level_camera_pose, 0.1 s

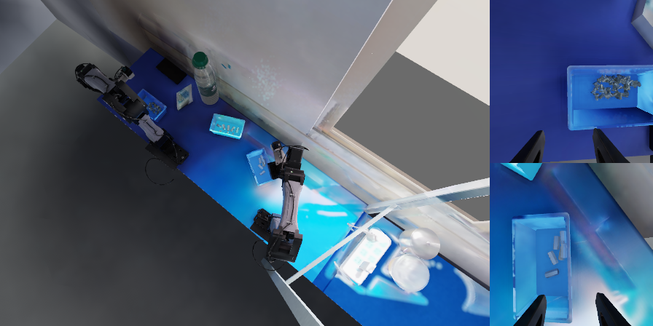R 130 1235 294, -25 88 40, 94 12 32, 50. L -537 1240 629, 30 92 25, 78 -8 -62, 50. Camera 1348, 0 97 24, 100 0 0
R532809323475588540594512532050 L366810407530592525578492438050

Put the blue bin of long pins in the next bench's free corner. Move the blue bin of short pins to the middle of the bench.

L366810408539588529577486438050
